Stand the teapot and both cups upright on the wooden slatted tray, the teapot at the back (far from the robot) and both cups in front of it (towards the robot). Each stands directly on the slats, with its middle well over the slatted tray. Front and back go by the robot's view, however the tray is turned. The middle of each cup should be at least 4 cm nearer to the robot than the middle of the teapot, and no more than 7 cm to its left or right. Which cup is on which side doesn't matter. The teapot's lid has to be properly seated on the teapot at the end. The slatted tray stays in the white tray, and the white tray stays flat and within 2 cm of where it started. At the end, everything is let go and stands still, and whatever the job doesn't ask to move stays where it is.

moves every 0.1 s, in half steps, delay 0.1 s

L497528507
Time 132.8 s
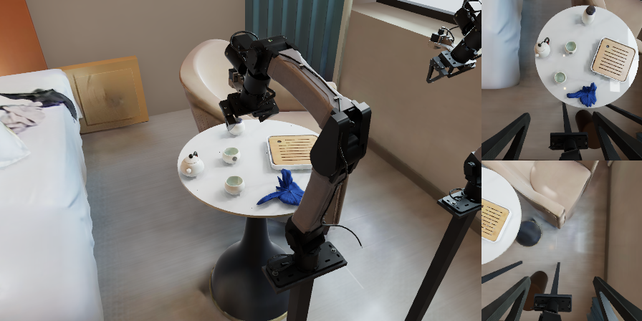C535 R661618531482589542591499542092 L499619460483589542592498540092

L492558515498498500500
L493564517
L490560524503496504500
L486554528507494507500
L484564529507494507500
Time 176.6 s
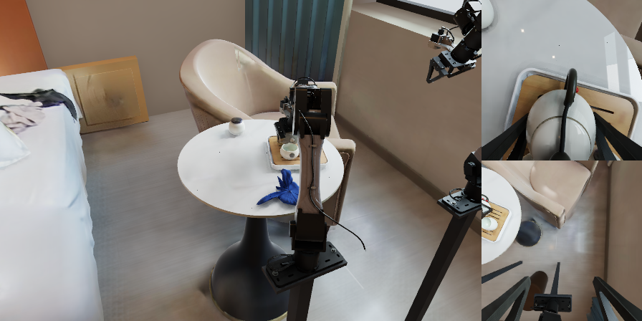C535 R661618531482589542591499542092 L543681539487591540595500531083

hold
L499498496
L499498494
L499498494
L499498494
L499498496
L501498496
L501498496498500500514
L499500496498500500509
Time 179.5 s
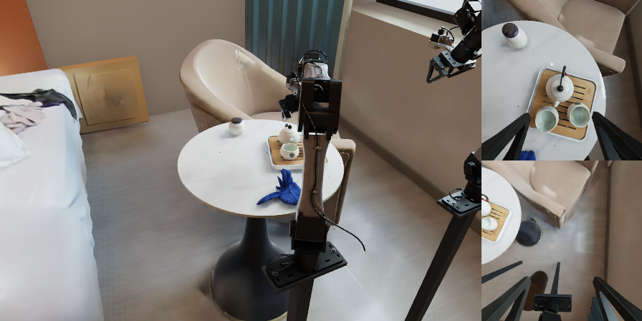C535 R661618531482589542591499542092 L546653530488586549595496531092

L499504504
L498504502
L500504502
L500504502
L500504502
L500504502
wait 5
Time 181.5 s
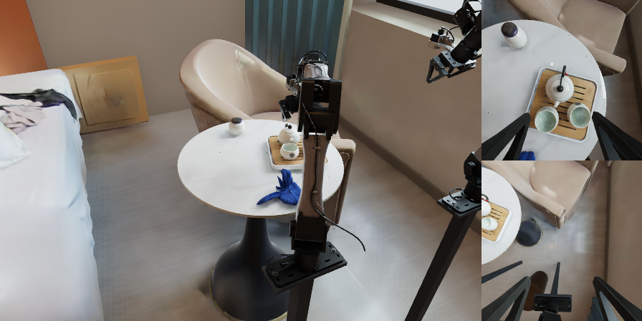C535 R661618531482589542591499542092 L546653530488586549595496531092

done
